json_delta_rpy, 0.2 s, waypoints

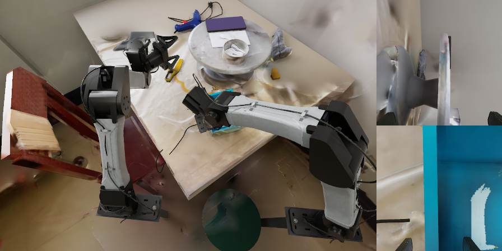R 320 56 42, 43 2 -90, 35 -93 14, 49. L 611 212 139, 70 -71 -2, 3 0 100, 89. Camera -29 85 658, 46 7 -88, 9 -100 -4

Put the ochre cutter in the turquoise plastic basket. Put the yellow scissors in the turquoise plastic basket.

{"right": {"position": {"x": -18.1, "y": 3.2, "z": 50.8}, "rotation": {"roll": 2.7, "pitch": -1.7, "yaw": 0.1}, "grip": 0.56}, "left": {"position": {"x": -0.2, "y": 0.0, "z": 0.0}, "rotation": {"roll": 0.2, "pitch": 0.4, "yaw": 0.3}}}
